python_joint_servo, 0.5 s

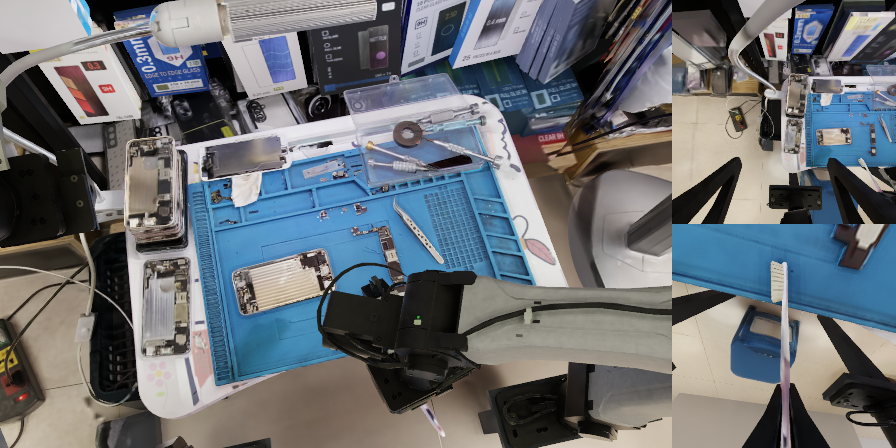R joints 66 84 52 -61 -8 52, 61 -42 60, -16 0 -99, 24 -97 -4, 8. L joints 12 76 98 -84 7 10, 271 292 309, 47 -1 -88, 0 -100 2, 92. Camera 8 65 780, 36 -7 -93, -20 -98 0
right.servo_j([1.151, 1.465, 0.902, -1.063, -0.137, 0.900])
right.gripper.move(0.008)
left.servo_j([0.212, 1.318, 1.708, -1.470, 0.122, 0.179])
left.gripper.move(0.092)

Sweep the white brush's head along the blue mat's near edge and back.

right.servo_j([1.251, 1.715, 1.157, -1.041, -0.127, 0.998])
right.gripper.move(0.000)
